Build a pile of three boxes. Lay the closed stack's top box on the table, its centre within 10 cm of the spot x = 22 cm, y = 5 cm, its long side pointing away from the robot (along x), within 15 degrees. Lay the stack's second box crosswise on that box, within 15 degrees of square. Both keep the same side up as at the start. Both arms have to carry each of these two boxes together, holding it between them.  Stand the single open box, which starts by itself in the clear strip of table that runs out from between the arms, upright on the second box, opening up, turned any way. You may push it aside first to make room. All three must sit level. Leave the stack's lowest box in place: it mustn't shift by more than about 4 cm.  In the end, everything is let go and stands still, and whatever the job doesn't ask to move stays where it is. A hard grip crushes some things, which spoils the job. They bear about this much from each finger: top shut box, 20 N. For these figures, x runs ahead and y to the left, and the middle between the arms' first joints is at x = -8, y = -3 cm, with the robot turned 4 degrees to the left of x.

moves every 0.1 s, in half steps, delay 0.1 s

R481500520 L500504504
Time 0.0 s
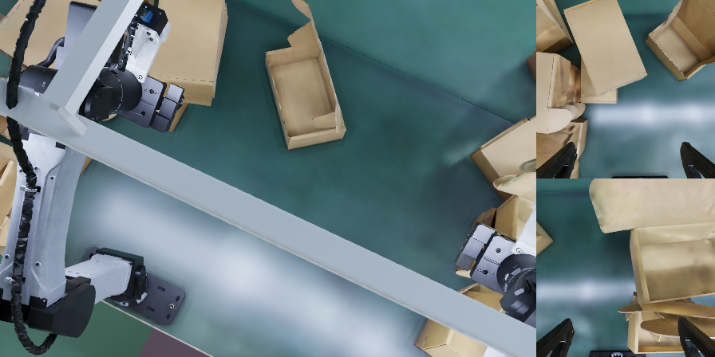C576 R581693273519590540590501457093 L458693333521589541589500455093

R460500538 L499510512499500498500
R442498556 L499514516496500497500
R440498561 L501518517494502496500
R445496561502510499500 L502520519493502494500
R468490541505512497500 L504516514496504495500
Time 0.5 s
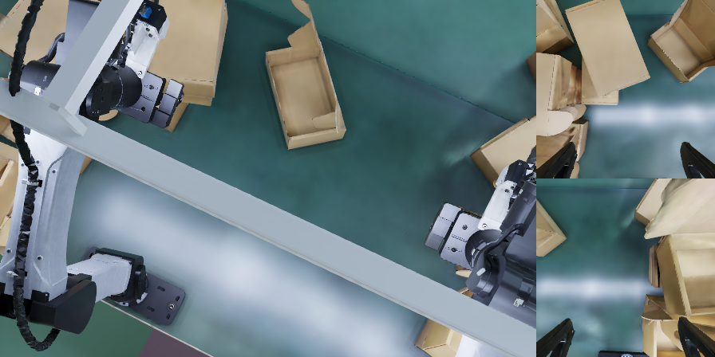C576 R570695282516590540592501462093 L458694335521589540590499456093

R468490539507508497495 L506516513495504494500
R460490543510504498495 L506516513495504494500
R444492555510498498500 L505518515494504492500
R457492544508498498500 L504516514495504494500
R461492545510496498492 L506516513494506492500
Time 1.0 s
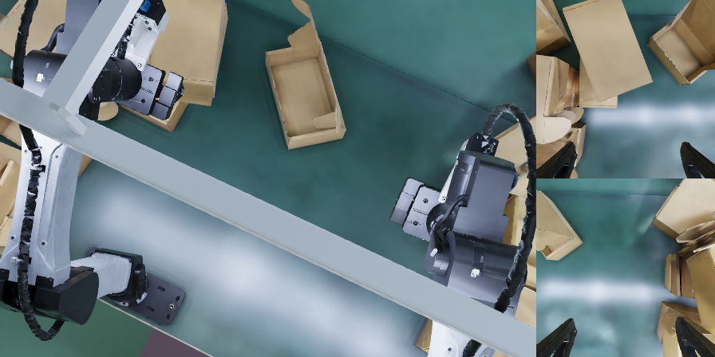C576 R559695290515590542593501464089 L457697338523589539590496456093

R456490547514494496492 L506516513492506493500
R441490558516490497500 L505520515491506491500
R453494546513492499500 L505514511494504492500
R456498547513492499491 L506512513494504492500
R452500549514488498492 L508512512494504492500
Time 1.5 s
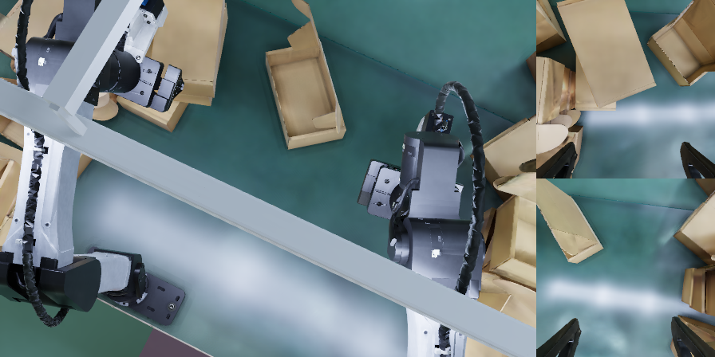C576 R548695299512587548596502472080 L457699341526590535590492456093

R439502557516484497500 L507516514493504490500
R450506545511488499500 L506512513494504492500
R452508549509488500491 L506508513496506491494
R449510552506486499491 L506510513493506490494
R435512559506480499495 L505512515492506488500
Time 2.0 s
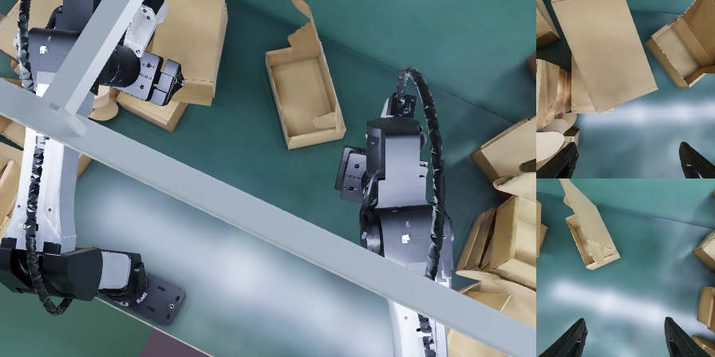C576 R538696307507584555598503483068 L457702343528591532589487457090

R450506548506484499500 L506506513496504491500
R450500550504484500490 L509502514498504490500
R446494554504480498490 L509498514498506490500
R430500563499474498495 L508504518497504488500
R446506545497478499500 L507502514495504489500
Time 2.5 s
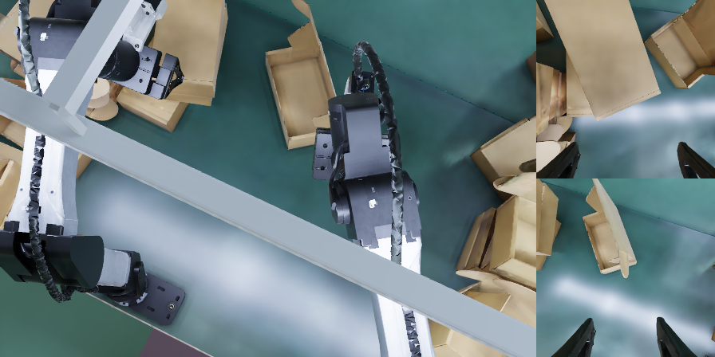C576 R527700316502584554600502494056 L457705346532591528589482457088

R451516541493480499492 L508504512495504489500
R450520539490478498492 L506502513495504489500
R438522551488476497495 L507504514494504487500
R450524534488480497500 L507502510495504489500
R456538529485480496493 L507504510495506489500
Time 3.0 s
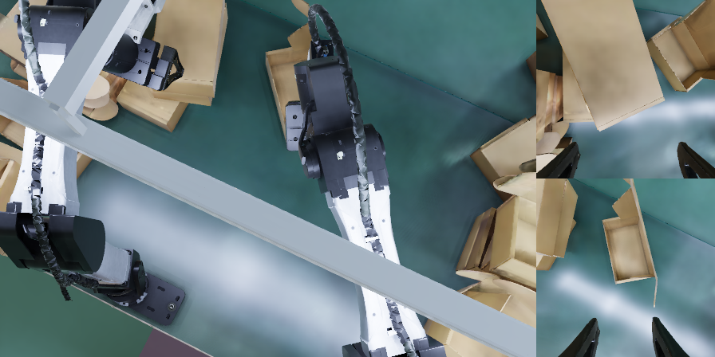C576 R517704328497586551600500506048 L457708349535590525588477458088

R460542528483480497493 L508502512495506489500
R453544542485478496500 L507504514495504489500
R461540529488482497500 L507504510495504489500
R464552523486484498500 L506504508495504489495
R467554524488486499500 L505504511495504489495
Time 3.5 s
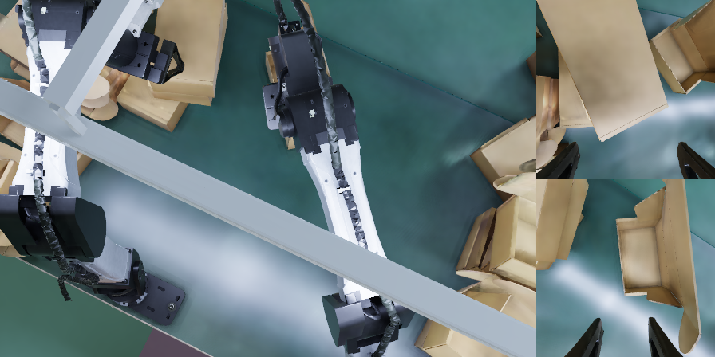C576 R510713336494590543599499516042 L457710352538590522587473458087

R464556541491486500500 L507506514494504487500
R470546530493488499500 L507504510495504489500
R471556529493490499500 L507504510495504489500
R475560527496492500500 L508502512496504491500
R473564541 L508504516495504489500
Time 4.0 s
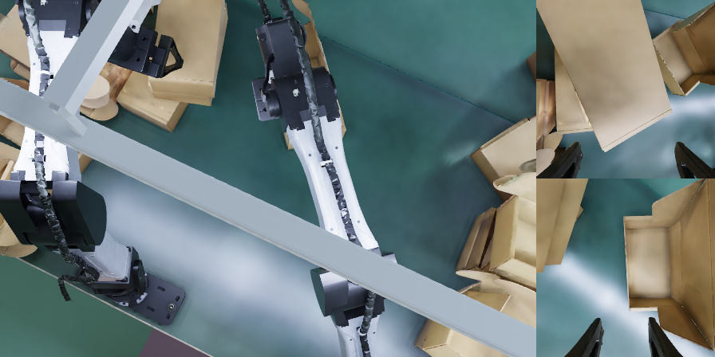C576 R506723343493592538598498521042 L456712354541589519586469459083

R475550536 L507504510496504491500
R483558534 L504504509495504489500
R491554528 L504502509496504491500
R496554529 L505504511496504491500
R500558524 L507504510496504491500
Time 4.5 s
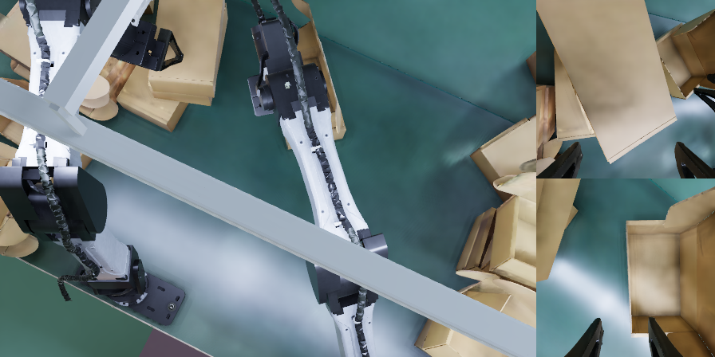C576 R504734348493592538597498522042 L456714357543588518585467460083

R498548523 L507502506496504491500
R502546519 L507498506497504493500
R505544515 L506498504497504493500
R507542510 L505498502497504493500
R506540508 L506500499497502493500
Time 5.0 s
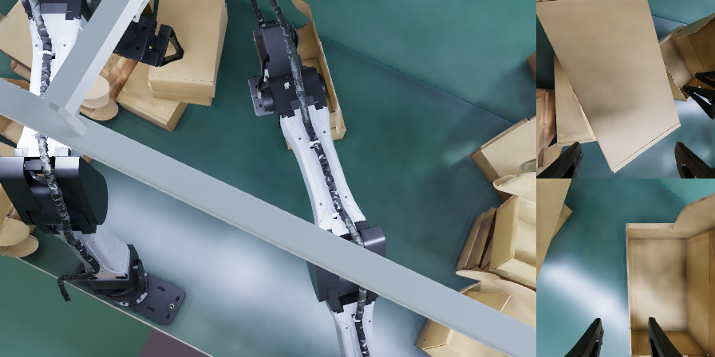C576 R504740351492591540597498523042 L456715359544588517585465459083

R505540506 L506500499497502493500
R504538505 L506498499497502493500
R503536505 L507500501497502493500
R502534504 L507500501497502493500
R501530502494498501500 L504500500497502493500
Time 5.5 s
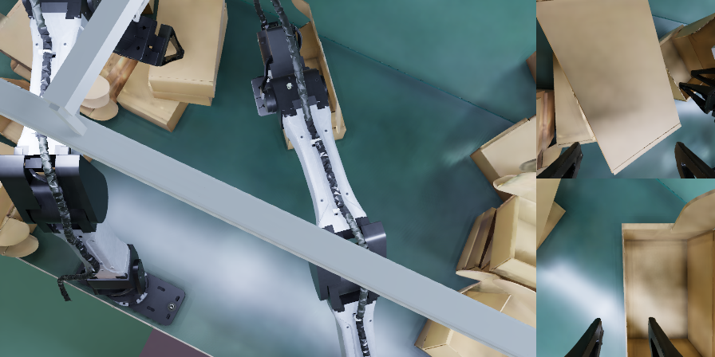C576 R505743353492591540597498523042 L456716359544588516584465459083

R502526499494498501500 L504498500497502493500
R502524499494500501500 L504496500497502493500
R502520499 L505498497497502495500
R502518499 L505498496
R502514499 L503498492
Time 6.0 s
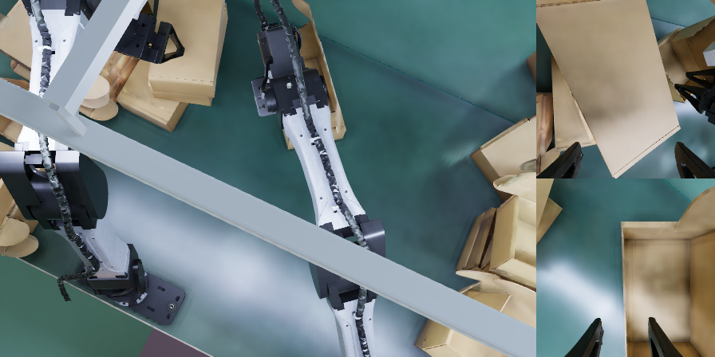C576 R505745353492592539597499523042 L457716360547587516583463459083

R500508500 L501500493
hold
R498494501
R498492501
R499496498
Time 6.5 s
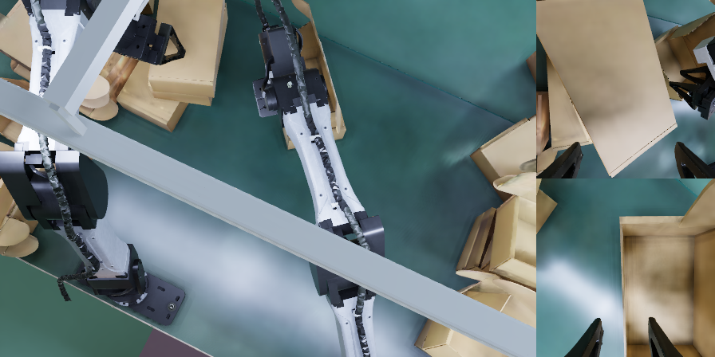C576 R505747353492592538597499523042 L457716360548587515583462459083

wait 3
R498520501
R496538506500498500500
R496538506
R494542507
R494542507
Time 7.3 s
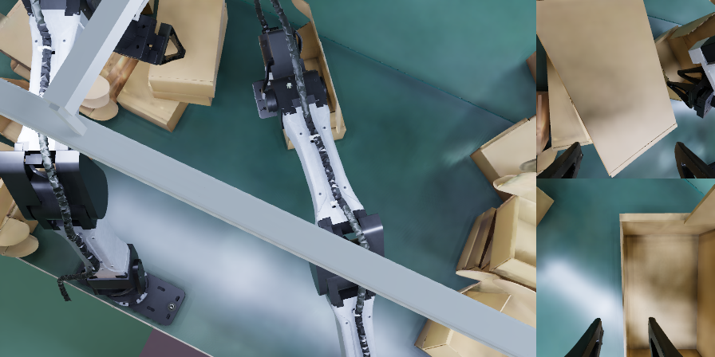C576 R505750353492592537597499523042 L457716360548587515583462459083

R496544506
R496540506
R494532507
R496530506
R495530504
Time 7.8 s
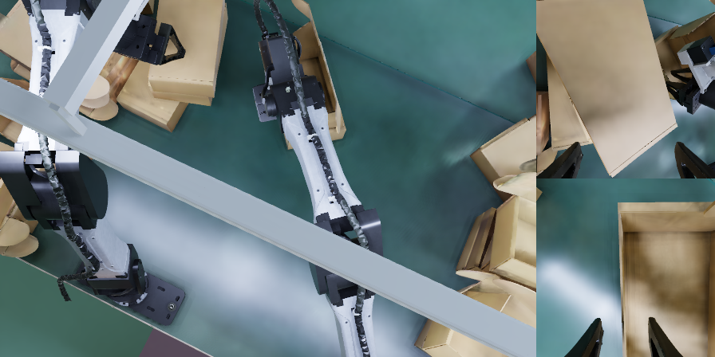C576 R505755353492592538597499523042 L457716360548587515583462459083

R497532504
R497532504
R497530504
R496524502500498500495
R497520499500498500495
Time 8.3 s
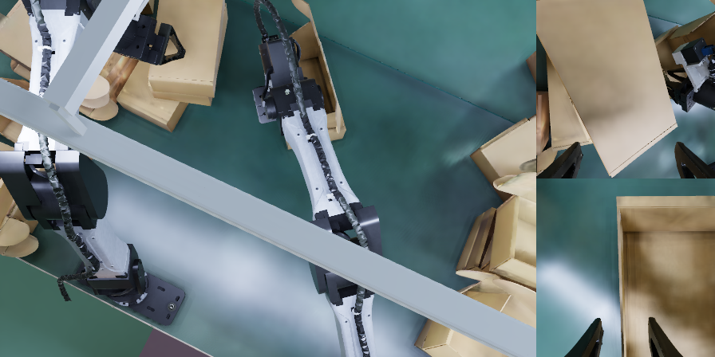C576 R505758354491592538597499523041 L457716360548587515583461459083

R497516499500498500493
R497516499499498498493
R498512501500498500493
R498510501500498500493
R500510500500500500493
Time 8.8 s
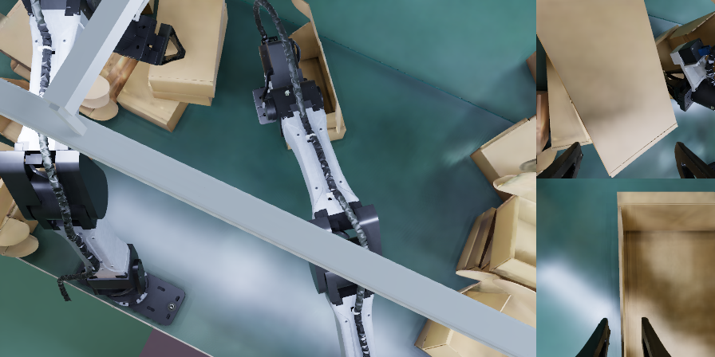C576 R505759354491592538597499524029 L457716359548587514583461459083

R499508498497500499493
R500504500498500501493
R500502500500500500493
R500494500500500500493
R498492501500500500493
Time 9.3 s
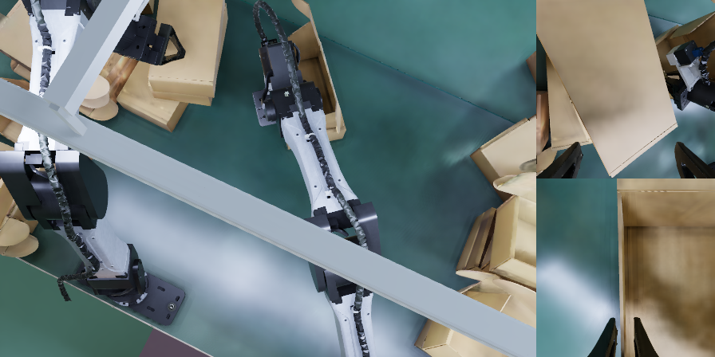C576 R505761354491592537597499524016 L457716359548587514583461459083

R501492502500500500494
R501492502502500499495
R499492503502500499495
R499492503502500499495
R501492502
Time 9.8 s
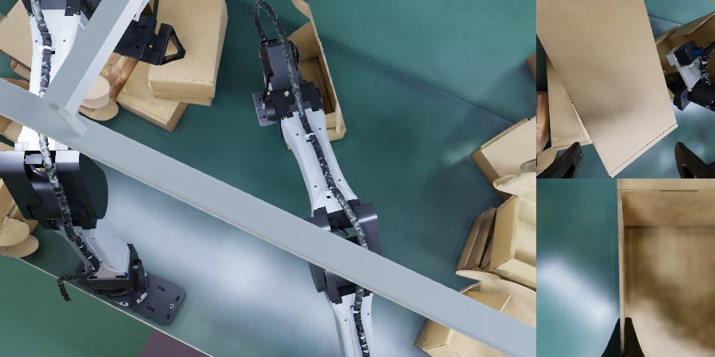C576 R505761354491593537597499524003 L457716359548587514583461459083

R502494504
R502494504
R500494504
R501494502503500501506
R499496503
hold
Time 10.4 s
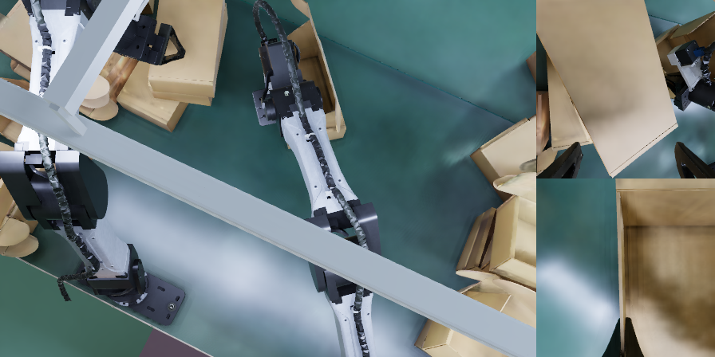C576 R505761354491592537597500524002 L457716360547587515583462459083

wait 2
R497486495
R497474488
R489468459500494500500
R485458434500492500500
R482456438500492500500
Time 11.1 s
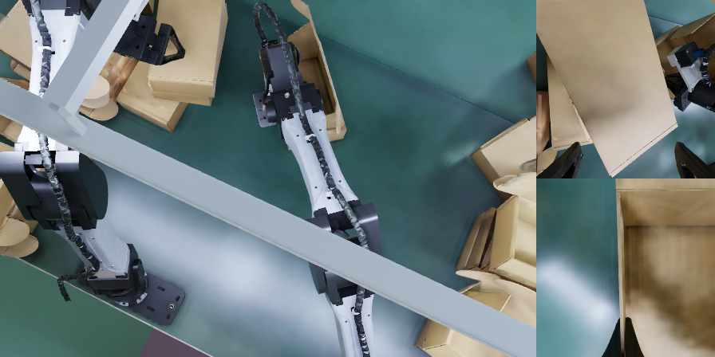C576 R505761351491593536597499525002 L457716359547587515583462459083

R471456438503490501500
R468466436507488501500
R473478424505488502500
R471474423505488502500
R468466431511488504500
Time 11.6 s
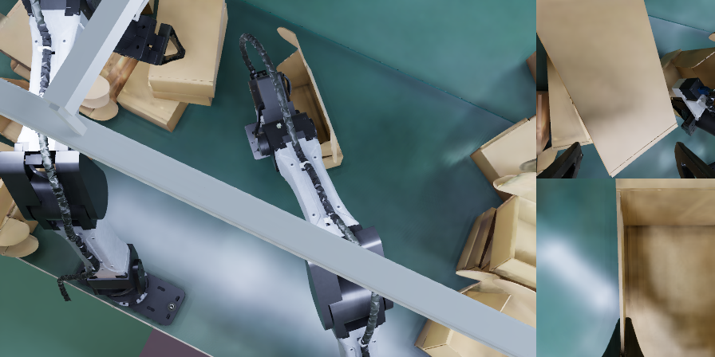C576 R501759335490594533595499532002 L457716359547587515583462459083

R467468429511488504500
R466470423509488505500
R464472424509488505500
R467476425506490504500
R470478421506490504500
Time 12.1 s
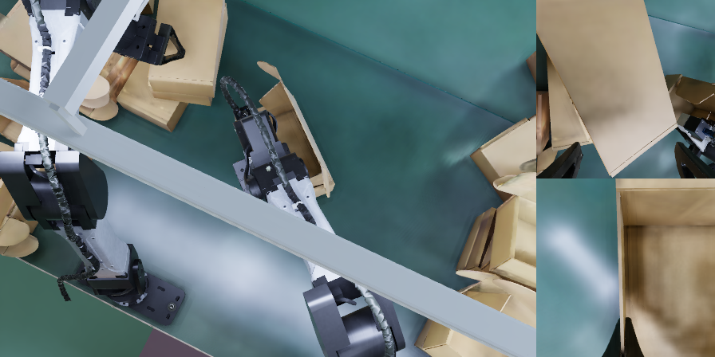C576 R495757319486593533591499540002 L457716359547587515583462459083

R470480421506490504500
R473482418506492504500
R472482421506492504500
R474484420506494504500
R476486421504494503500
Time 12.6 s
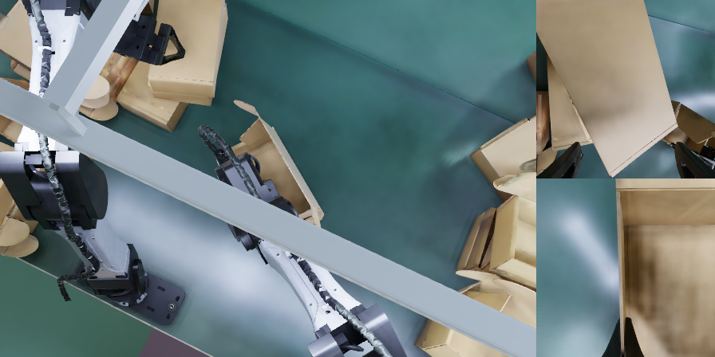C576 R489756301482593532587500549002 L457716359547587515583462459083

R478488420504494503500
R478488420504494503500
R480490419503496501500
R480492419503496501500
R482492418503496501500
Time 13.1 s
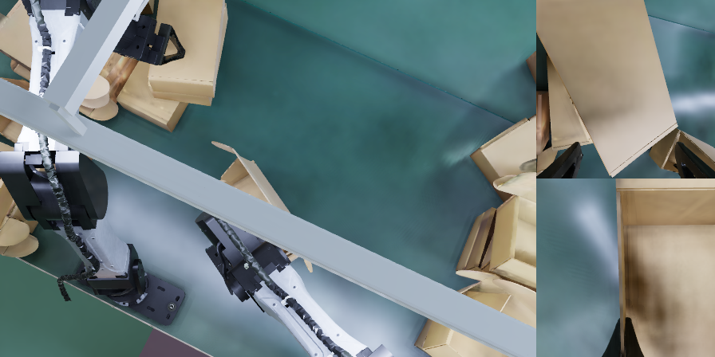C576 R483754284478593531582500557002 L457716359547587515583462459083

R485496416503496501500
R486496418503496501500
R489496424502498499500
R492498435502500499500
R502498457
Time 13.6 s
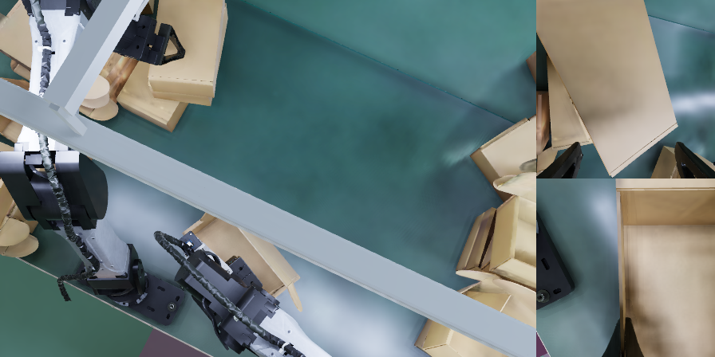C576 R477754267474592530576501565002 L457716359547587515583462459083

R508506465501506497500
R511512471500506496500
R507514468
R505512473501504497500
R506508480
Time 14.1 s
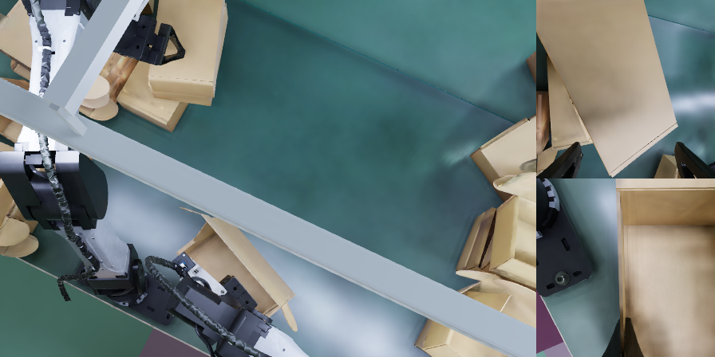C576 R475755260474592529575500566002 L457716359547587515583462459083

R506508484503504501500
R507504490
R506504495
R505506497
R505510496
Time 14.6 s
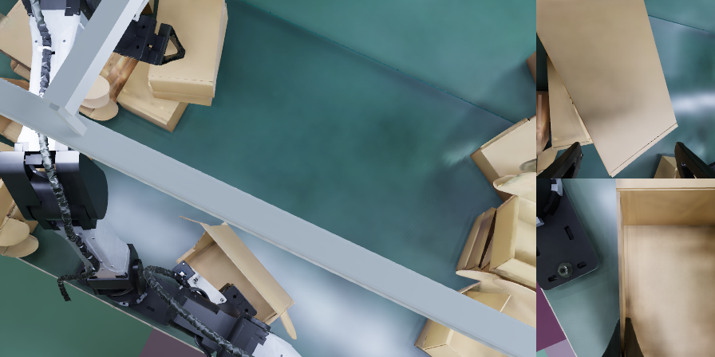C576 R475757257475592528575501566002 L457716359547587515583462459083

R505508497
R506504499
R507502501
R506502499
R508504498
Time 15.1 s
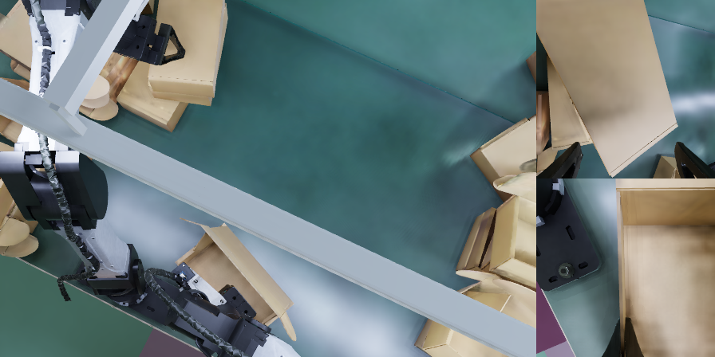C576 R475758257474592529575501566002 L457716359547587515583462459083

R508504498
R508502498
R504498500
R503496501
hold
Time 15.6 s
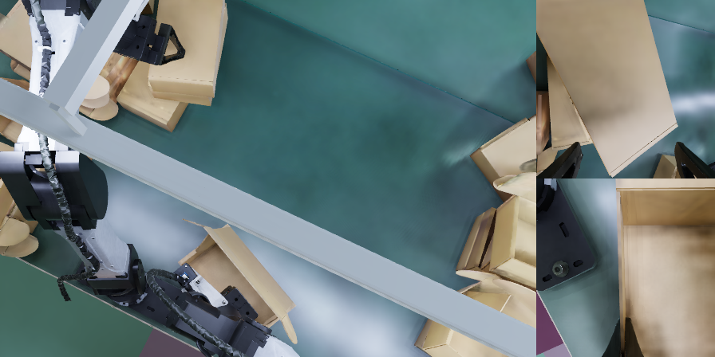C576 R476759257475592530576500565002 L457716359547587515583462459083

hold
hold
hold
hold
R500502500499498498536
R500502500499498498536
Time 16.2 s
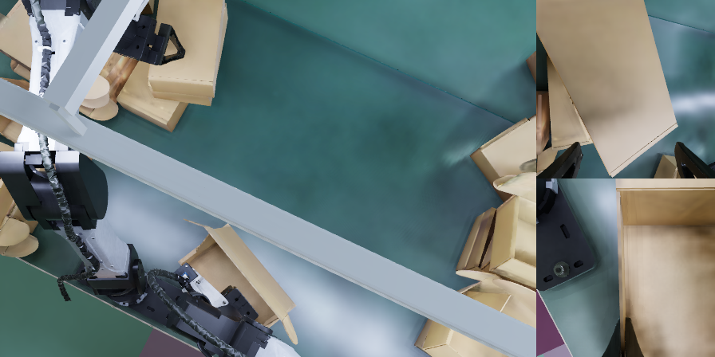C576 R476758257475592530576500565009 L457716359547587515583462459083

R500502500499498498521
hold
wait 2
R500484500
R500466500
R496436495
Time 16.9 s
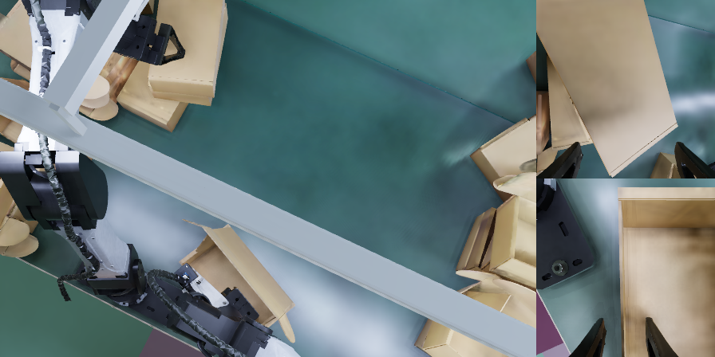C576 R476758256476592530576499565037 L457716359547587515583462459083

R490410493
R490410489
R494416478
R501424469498504496500
R499420465
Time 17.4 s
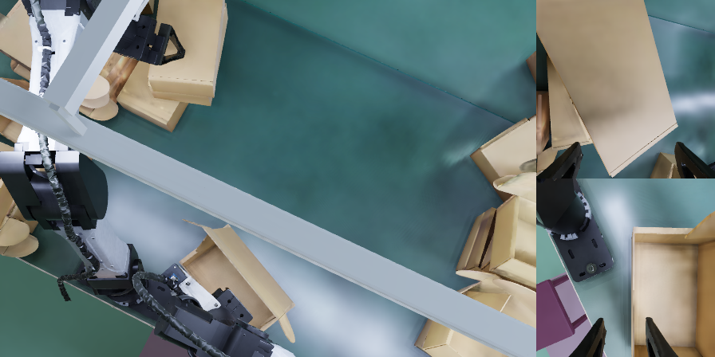C576 R473743255473591530575500567037 L457716359547587515583462459083

R504438476499506498500
R506432495502508504500
R509428509504510505500
R501410517507510510500
R499428516507508510500
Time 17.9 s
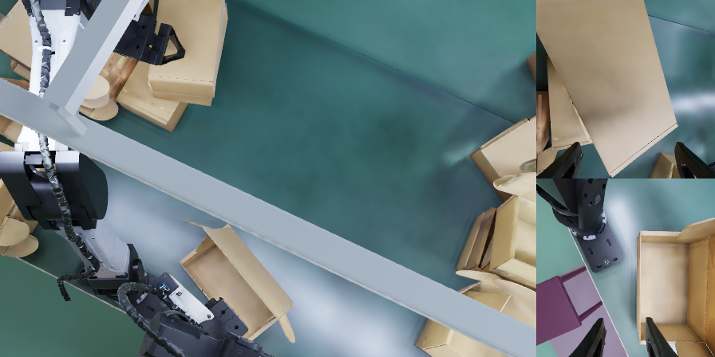C576 R472730252473591531575500566037 L457716359547587515583462459083

R504436531508508512495 L500498500
R509442547509510514495
R505430564510510517500
R498438547510504517500
R493436547514500520500
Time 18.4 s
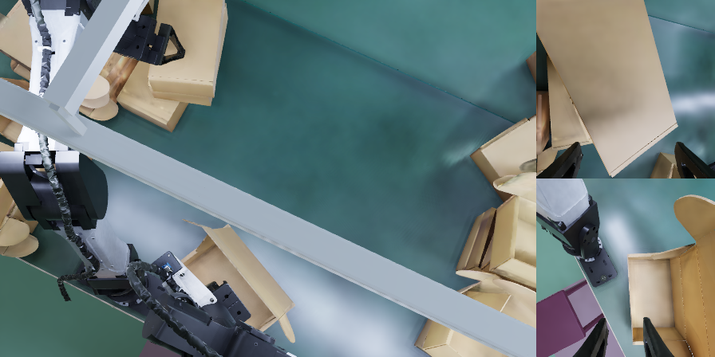C576 R473718260469587538579502561033 L457716359547587515583462459083

R491436551515500522500
R486424564520502528500
R483430554517502527500
R480430556520500528493
R480428562521500530493 L500498500502500499500
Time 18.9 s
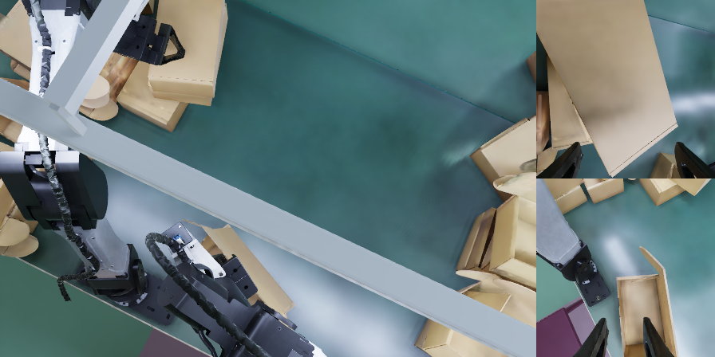C576 R474711270463581546581504558032 L457716359547587515583462459083

R481420577524502533500
R481430559522500527500
R482440566521498526495
R485452576521498526495
R490454593521500526500
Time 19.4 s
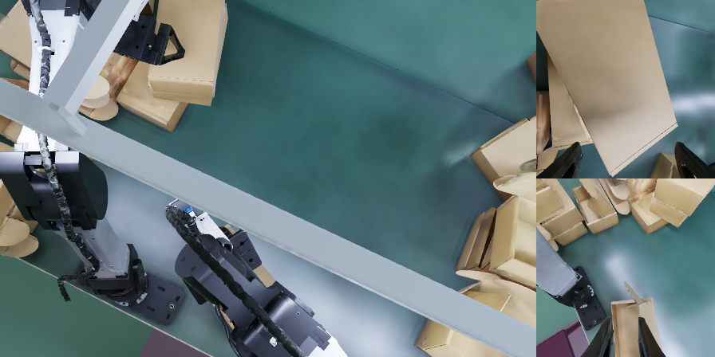C576 R475703281456572554583508556023 L457715359547587515583462459083

R486464575516500521500
R483480572515498517495
R485484577513498518495
R492488592513498518500
R493490574511500515500
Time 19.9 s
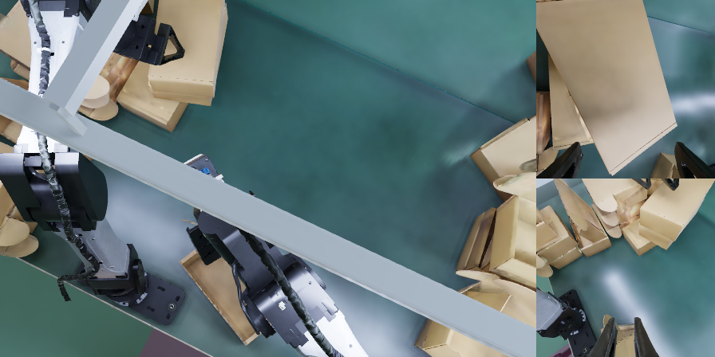C576 R477701296454564561584511553018 L457715359547587515583462459083

R489492571509498514500
R491490575509498515500
R496494590509498515500
R498490576509500514500
R494490573509498514492 L502500499502500499500
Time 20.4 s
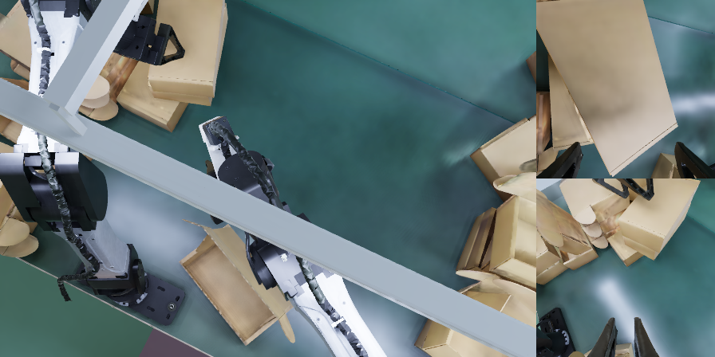C576 R480706310455563563586514549018 L457715360547587515583462459083

R493488576509498515492
R496494590510500517500
R499496573509500514500 L501496502
R499500573511500515500
R498496576512498516500
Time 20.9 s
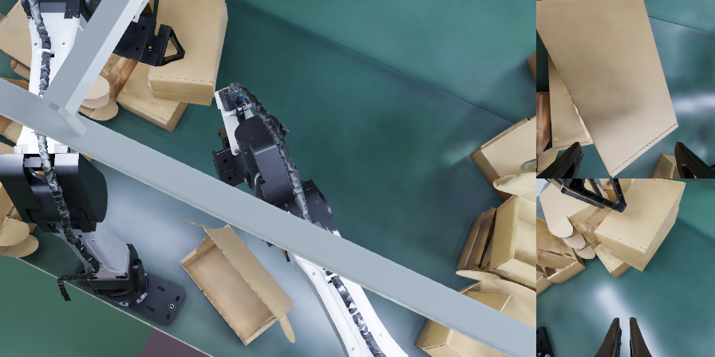C576 R483711323455562564588517545010 L457716359547587516583462459083

R501498592515500517500
R501496577511500515500
R500500575514500516500
R497498579515498517500
R499500593517500518500
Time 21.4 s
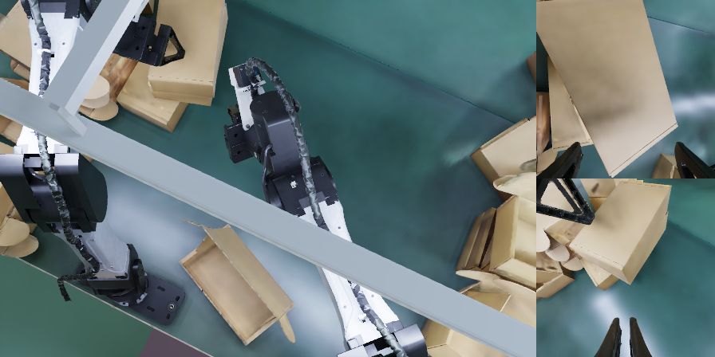C576 R486717335454559566588521543010 L457716359548586516583462459083

R501498579514500516500
R501502577514500516495
R500500580515498517495
R499504593517500518500
R502504574514500516500
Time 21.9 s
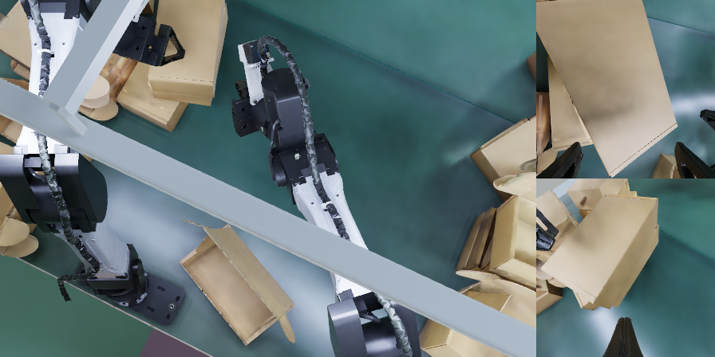C576 R488722348452554569588523542002 L457716359548586516583462459083

R496512568513500514496
R488508565513498514500 L500498500502500499500
R484506569513498514500
R489510562512498512500
R493508552510498511500
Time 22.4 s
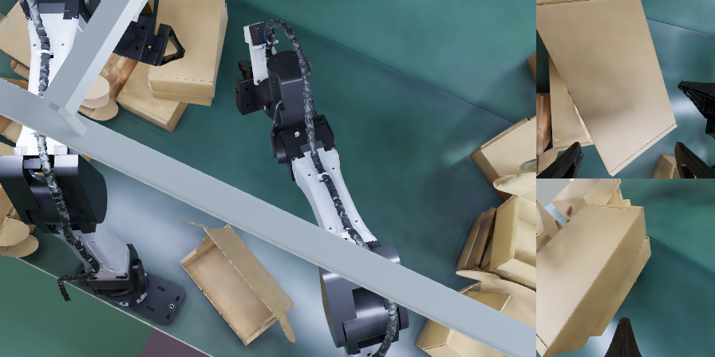C576 R488728360452550572587525541000 L457715359548586517583462458083

R487502535509498509500 L499504498
R482496522509498509500 L499506498
R477494513508498507500 L499506498
R477498513508498507500 L499504498
R476504509505498506500
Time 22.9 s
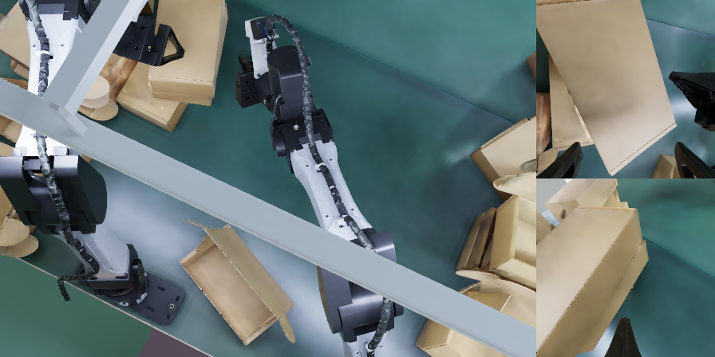C576 R488730363451548573587526541000 L457715359548586517583462459083

R473510508505498506500
R474516506503498505500
R481518507
R486518509
R491518509
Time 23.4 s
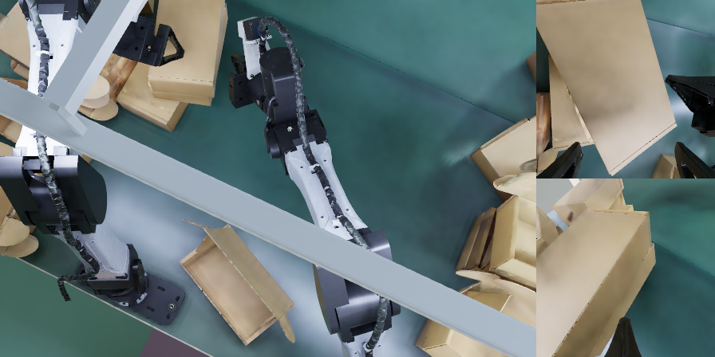C576 R485730363450547573587526543000 L457715359548586517583462459083

R491516509
R491514509
R491514509
R492512506
R493506503
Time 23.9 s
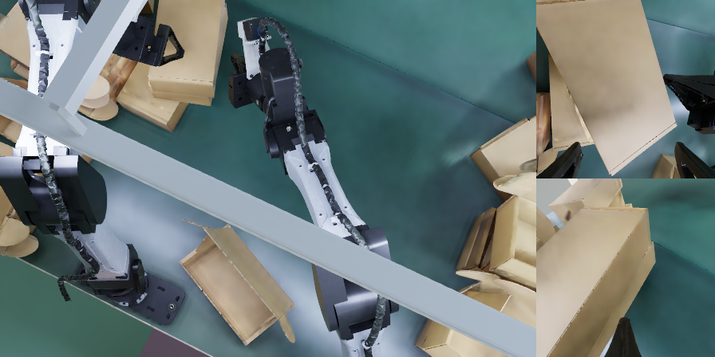C576 R485732364450547573587527542000 L457715359548586517583462459083

R496496502
R498494501
R497496499
hold
hold
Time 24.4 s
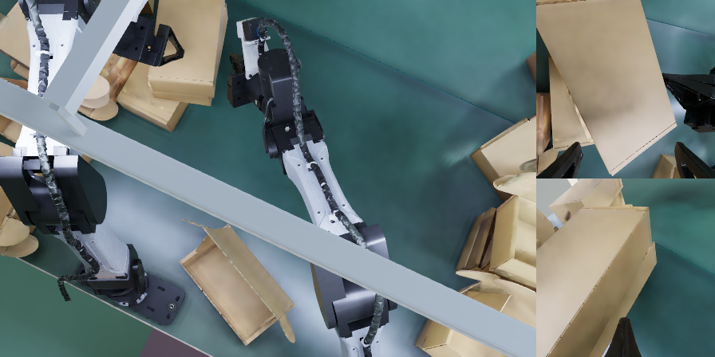C576 R484732364450546573586528542000 L457715359548586517583462458083

hold
R499496498 L501514502
R498492501 L501526502500498500500
R499490503 L499534503
R499488503 L500530504
R499488503 L500518509506496499500
R500488504 L498508510507496501500
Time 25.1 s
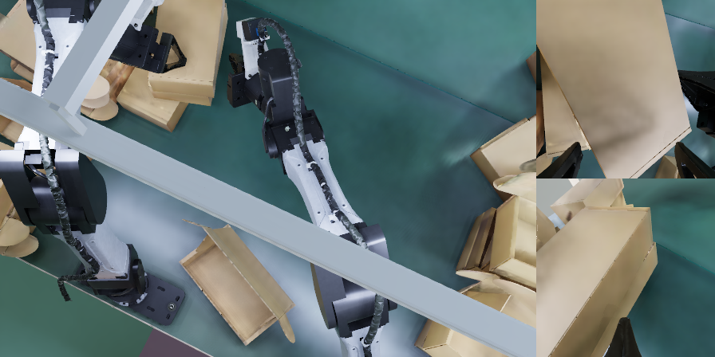C576 R484732364449545573586528543000 L457722359548586514583461460083

R499490503 L499504507507496501500
R499490503 L499504507506496499500
R499494503 L500508504
R499494503 L498508505
R501494502 L498506505
